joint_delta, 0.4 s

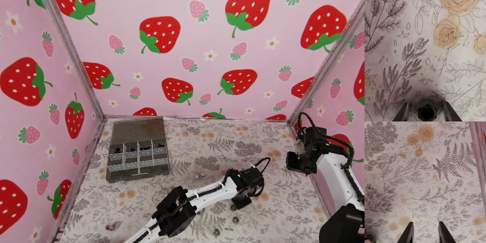R joints -13 94 81 -58 1 0, 357 -394 161, 31 -8 -95, -25 -97 0, 31. L joints -61 148 130 -58 2 4, 266 -185 15, 11 -24 -96, -91 -42 0, 43. Camera -55 53 890, 67 2 -75, 3 -100 0

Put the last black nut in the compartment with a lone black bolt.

L500504509492498500457
